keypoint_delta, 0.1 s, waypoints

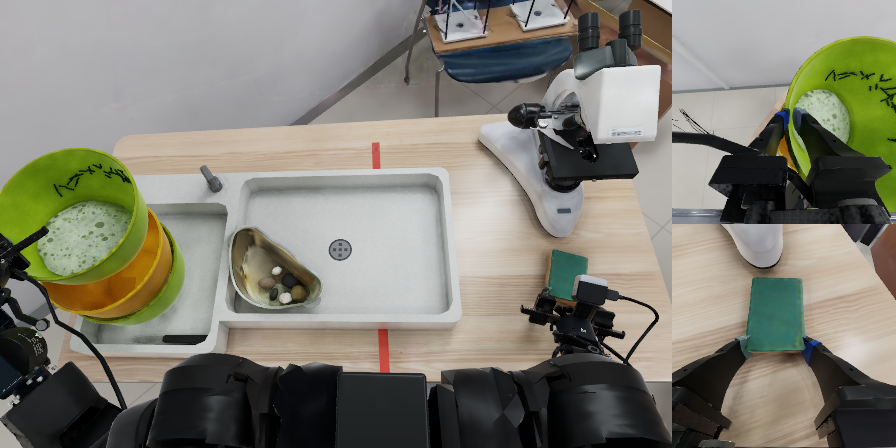R 356 848 237, 24 62 75, 95 0 -30, 55. L -536 539 245, -45 61 65, 81 -2 58, 4. Camera 864, -8 90 43, 100 9 0

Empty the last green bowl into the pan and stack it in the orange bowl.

R501499500539501488459501513 L492523491498513487507514491
